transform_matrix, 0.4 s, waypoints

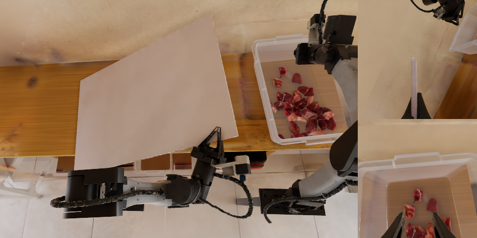R 487 -351 185, 62 1 -78, 1 -100 0, 39. L 176 -41 270, 92 -33 18, 2 -43 -90, 3. Camera -6 22 872, 34 7 -94, 2 -100 -7
right matrix: 0.782 0.011 0.623 0.487 0.009 -1.000 0.006 -0.351 0.623 0.001 -0.782 0.185; gripper: 0.039
left matrix: -0.382 0.023 0.924 0.176 -0.836 -0.434 -0.335 -0.041 0.394 -0.900 0.185 0.270; gripper: 0.003

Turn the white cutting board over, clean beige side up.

right matrix: 0.782 0.012 0.623 0.486 0.010 -1.000 0.007 -0.350 0.623 0.000 -0.782 0.184
left matrix: -0.385 -0.045 0.922 0.163 -0.904 -0.184 -0.386 -0.076 0.187 -0.982 0.030 0.133; gripper: 0.000
